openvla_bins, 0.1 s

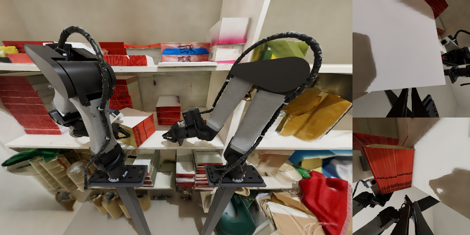R -61 98 534, -86 23 46, 41 85 34, 10. L -242 90 504, 63 29 72, 77 -30 -56, 9. Camera 413, 0 -87 -49

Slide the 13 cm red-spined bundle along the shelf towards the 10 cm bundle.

128 128 128 128 128 128 28 125 131 126 122 127 132 28
